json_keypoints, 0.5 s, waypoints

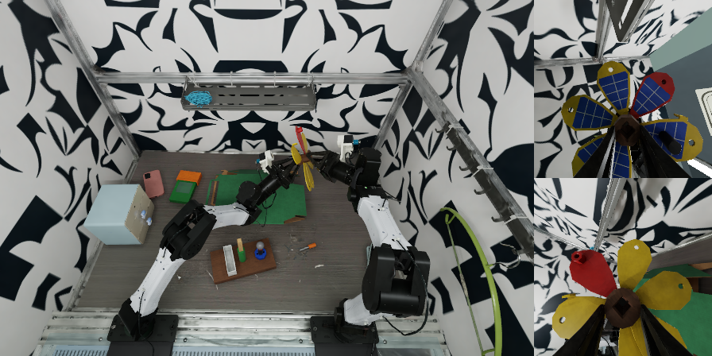R 439 -212 316, 65 74 -17, 26 -43 -86, 45. L 447 -161 293, 46 -73 51, -28 42 86, 34. Camera -114 -63 914, 62 0 -78, 1 -100 1
{"right": {"points": [361.1, -300.8, 336.8, 430.9, -198.3, 344.3, 447.9, -226.2, 288.4]}, "left": {"points": [392.4, -73.0, 232.0, 439.7, -149.4, 315.9, 454.7, -172.1, 269.6]}}

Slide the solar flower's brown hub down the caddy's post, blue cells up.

{"right": {"points": [361.0, -298.5, 337.0, 436.2, -205.2, 325.8, 441.6, -213.7, 308.5]}, "left": {"points": [392.6, -76.5, 236.3, 445.5, -159.5, 305.7, 451.0, -168.0, 288.4]}}
